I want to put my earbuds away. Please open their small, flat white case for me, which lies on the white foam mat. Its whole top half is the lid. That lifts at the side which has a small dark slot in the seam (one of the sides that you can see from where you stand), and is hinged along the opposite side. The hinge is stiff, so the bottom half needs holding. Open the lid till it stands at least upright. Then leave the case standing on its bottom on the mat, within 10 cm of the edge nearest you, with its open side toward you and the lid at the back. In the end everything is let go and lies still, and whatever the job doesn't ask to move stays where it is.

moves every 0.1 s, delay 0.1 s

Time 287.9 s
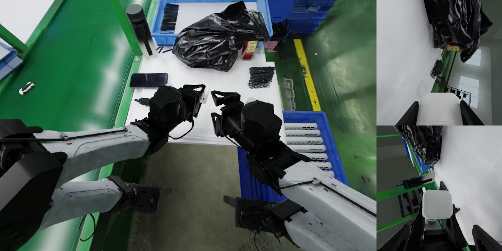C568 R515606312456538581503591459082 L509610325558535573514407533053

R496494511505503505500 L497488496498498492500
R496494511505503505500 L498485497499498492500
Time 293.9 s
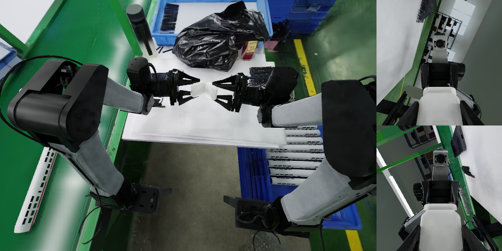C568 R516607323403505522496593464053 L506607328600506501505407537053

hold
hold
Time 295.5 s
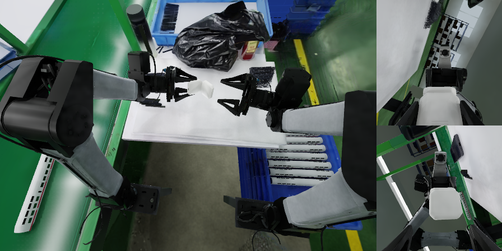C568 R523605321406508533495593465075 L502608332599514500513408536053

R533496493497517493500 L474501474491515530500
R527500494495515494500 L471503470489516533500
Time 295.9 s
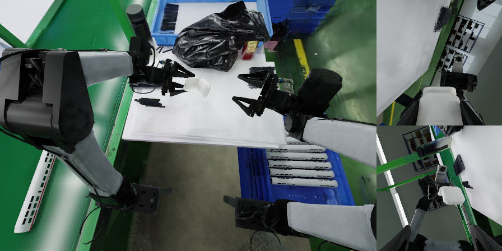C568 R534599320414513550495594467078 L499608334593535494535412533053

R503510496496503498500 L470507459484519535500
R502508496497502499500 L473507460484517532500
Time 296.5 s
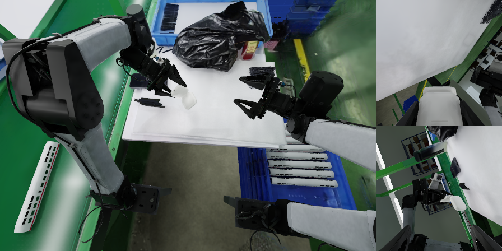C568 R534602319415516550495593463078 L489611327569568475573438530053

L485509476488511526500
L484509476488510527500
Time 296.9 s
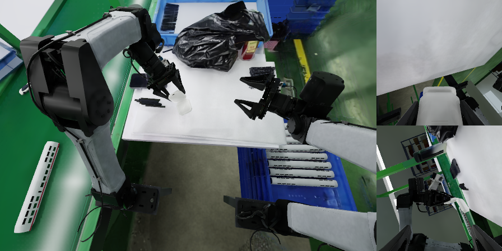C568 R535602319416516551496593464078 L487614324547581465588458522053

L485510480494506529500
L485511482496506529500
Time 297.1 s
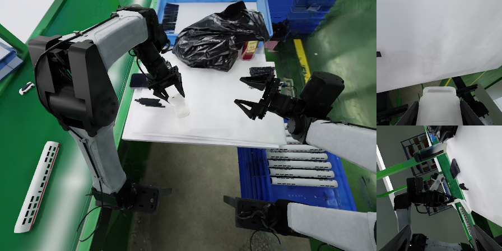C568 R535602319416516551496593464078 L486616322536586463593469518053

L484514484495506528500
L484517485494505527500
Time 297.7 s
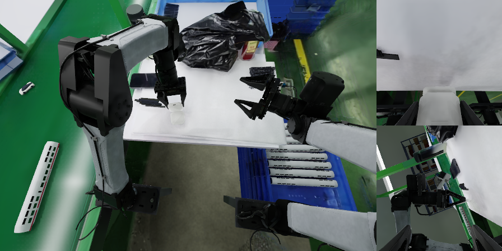C568 R535602319416516551496593464078 L484624319508591460599496509053

L493506489490499505500
L494505489490499505500
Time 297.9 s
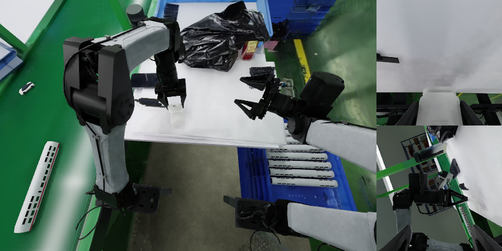C568 R535602319416516551496593464078 L484626319507591458600497509053

L494504489491499504500
L493502488491499504500
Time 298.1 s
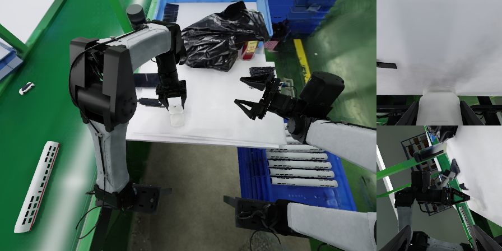C568 R535602319416516551496593464078 L484628319506590457600498509053

L493503488491499503500
L493503488491499503500
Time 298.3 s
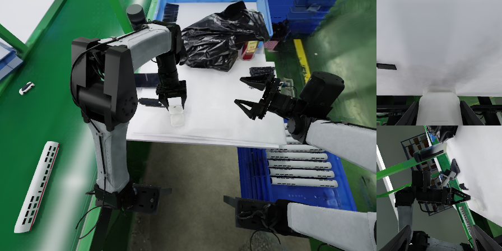C568 R535602319416516551496593464078 L484629319506590456600498509053

L494501488491499503500
L494499489492499503500
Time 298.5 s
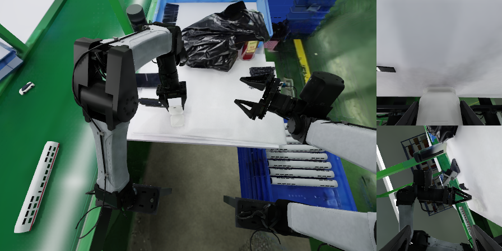C568 R535602319416516551496593464078 L484629319506589455600499510053

L494498489493499503500
L494497489493499503500
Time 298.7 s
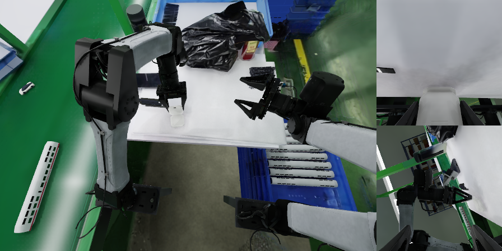C568 R535602319416516551496593464078 L484630319506589455600499510053

L494497489493499503500
L495497490494499503500
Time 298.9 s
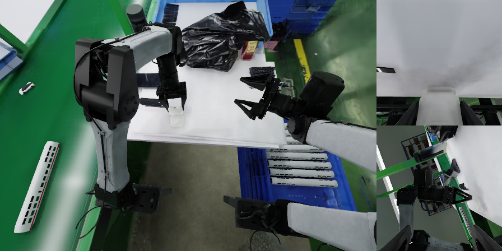C568 R535602319416516551496593464078 L483630318505589454600499510053

L495497492495499502500
L497496495497500501500
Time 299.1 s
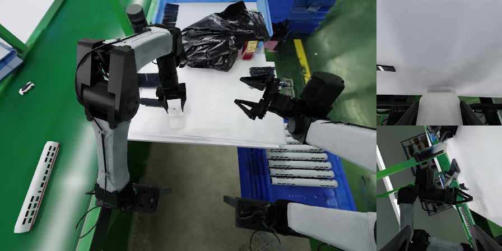C568 R535602319416516551496593464078 L483630317504587451600501510053

L498497497
L499498499
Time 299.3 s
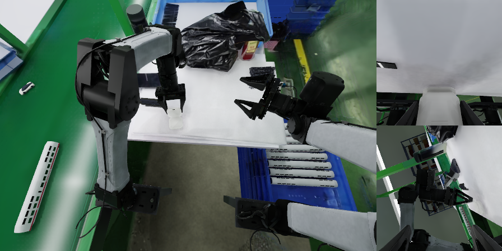C568 R535602319416516551496593464078 L482630316504586450599501510053

L500499500500500500490
L501499501501500500504
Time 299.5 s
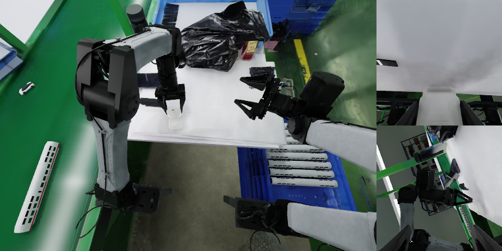C568 R535602319416516551496593464078 L482629316504586449599502510053

hold
L500499501501500500518
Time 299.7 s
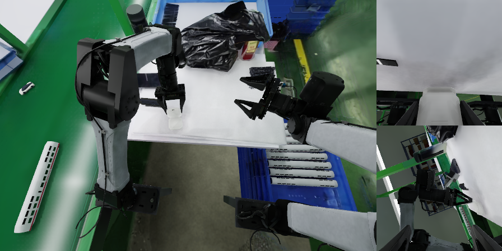C568 R535602319416516551496593464078 L482629316504586449599502510053

L500499501501500500518
L501500501501500500511
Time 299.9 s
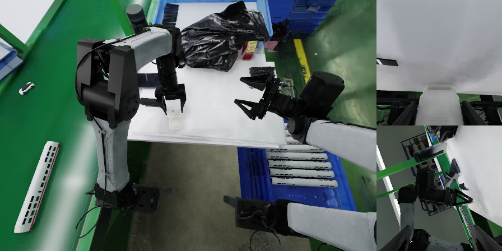C568 R535602319416516551496593464078 L482629316504586449599502510063

hold
hold
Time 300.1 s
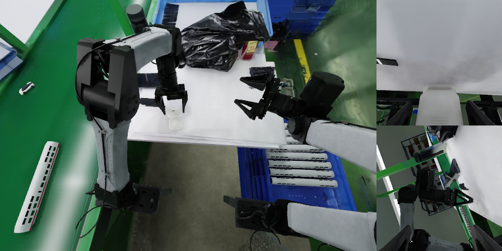C568 R535602319416516551496593464078 L482629316504586449599502510069

hold
L501493502504500500500
L501487504508500501500
L501475506514500501505
L501464508520500501505
L500458509523500502507
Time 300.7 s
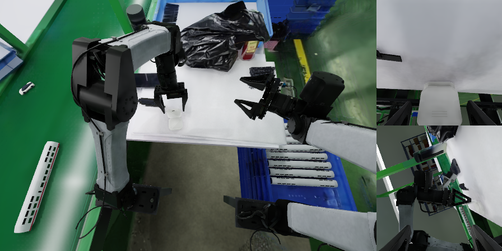C568 R535602319416516551496593464078 L482624317504590456599501511073

L501459509524500503500
L501469508520500503500
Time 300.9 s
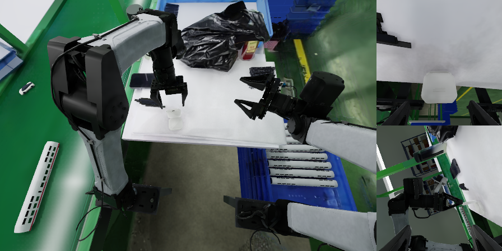C568 R535602319416516551496593464078 L482618318504593465599500511076

L500477507517499503500
L500488506511499503500
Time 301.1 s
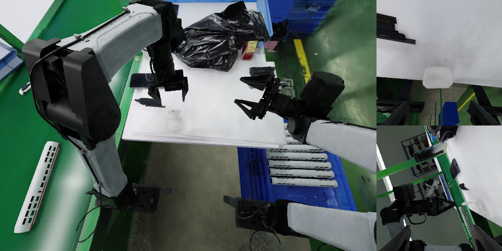C568 R535602319416516551496593464078 L482613319503596474599500510077

L500495504507499502500
L500499504505500501500
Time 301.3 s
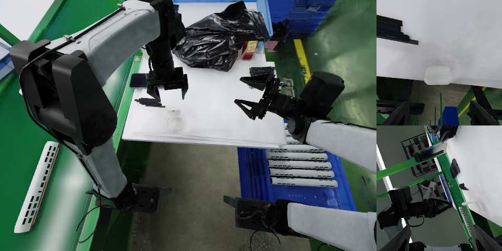C568 R535602319416516551496593464078 L482611319502597477599501511077

L501499503505500501500
L501499503504500500500
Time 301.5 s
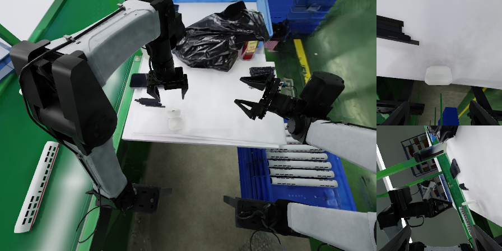C568 R535602319416516551496593464078 L482611319501598478599501511077

L501499502504500500500
L501498502504500500500
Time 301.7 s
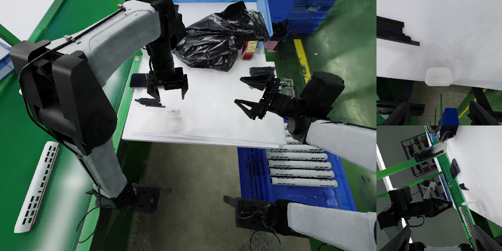C568 R535602319416516551496593464078 L482611320501598479599501511077

L501497502503500500500
L501498502
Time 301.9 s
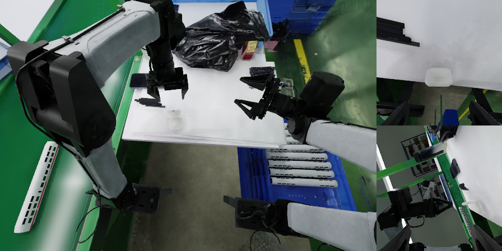C568 R535602319416516551496593464078 L482611320501598480599501511077

hold
hold
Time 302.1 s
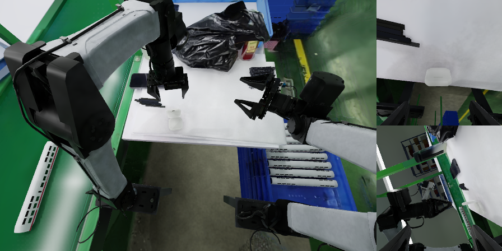C568 R535602319416516551496593464078 L482611320501598481599501511077

hold
hold
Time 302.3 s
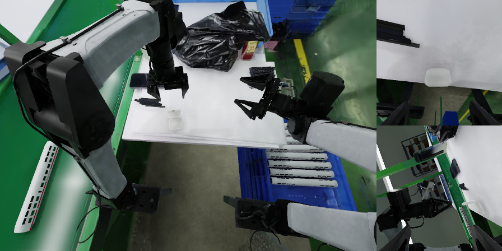C568 R535602319416516551496593464078 L482611320501598482599501511077

hold
hold
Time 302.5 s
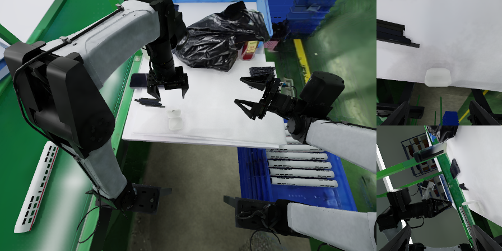C568 R535602319416516551496593464078 L482611320501598482599501511077

hold
hold
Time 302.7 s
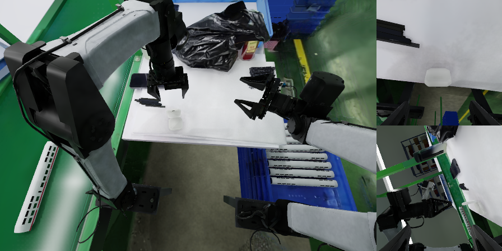C568 R535602319416516551496593464078 L482611320501598482599501511077

hold
hold
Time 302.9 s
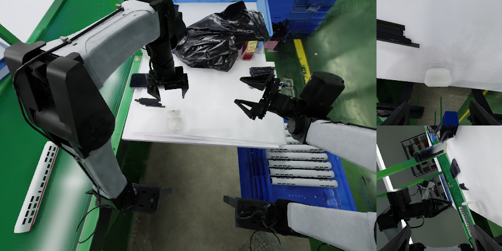C568 R535602319416516551496593464078 L482611320501598482599501511077

hold
hold
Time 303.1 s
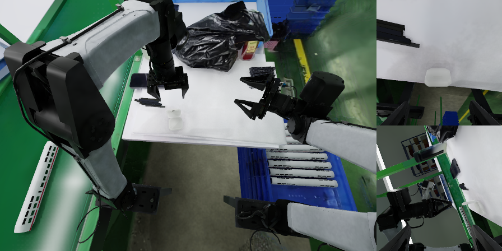C568 R535602319416516551496593464078 L482611320501598482599501511077

hold
hold
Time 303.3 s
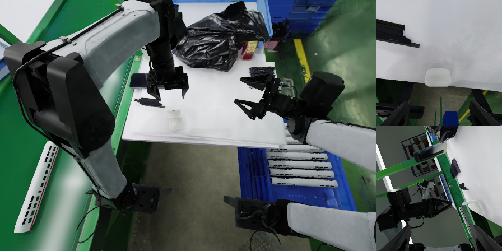C568 R535602319416516551496593464078 L482611320501598482599501511077

done
